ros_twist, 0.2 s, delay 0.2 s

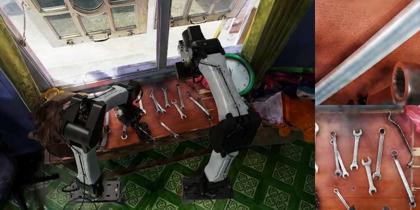R 400 -140 252, 39 10 -92, 21 -98 -1, 28. L 289 81 19, -14 -13 -98, 75 -66 -2, 23. Camera -99 -10 848, 52 -2 -86, -3 -100 1

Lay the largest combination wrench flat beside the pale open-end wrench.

right_twist: {linear: {x: 0.013, y: -0.003, z: -0.027}, angular: {x: 0.00, y: 0.01, z: -0.01}}
right_gripper: {position: 0.028}
left_twist: {linear: {x: -0.003, y: 0.001, z: 0.023}, angular: {x: 0.00, y: 0.00, z: 0.00}}
left_gripper: {position: 0.024}
